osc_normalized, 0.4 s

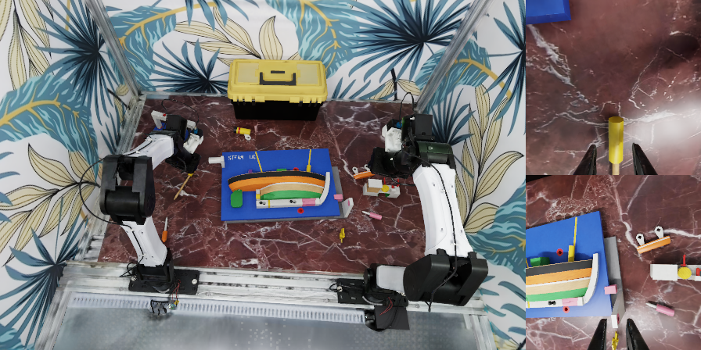R 300 -279 225, 44 21 -88, -2 -97 -25, 15. L 380 284 39, 26 -9 -96, -36 -93 -1, 29. Camera -179 10 979, 50 2 -87, 5 -100 1

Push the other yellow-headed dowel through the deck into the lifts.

[0.000, 0.000, 0.000, 0.000, 0.000, 0.000, 0.70, 0.013, -0.004, -0.060, 0.000, 0.000, 0.000, 0.35]
